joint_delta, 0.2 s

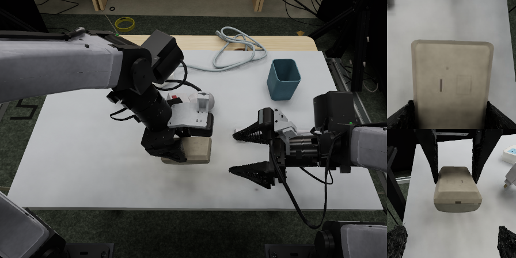R joints -1 73 21 -17 -72 -65, 191 -94 96, 14 94 -31, 98 -17 -6, 78. L joints -34 93 60 -47 25 59, 214 15 78, -12 -44 -89, -99 13 8, 57. Camera -70 -5 567, 56 0 -83, 0 -100 1

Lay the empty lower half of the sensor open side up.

R525480486617509593500 L516467490531566531459
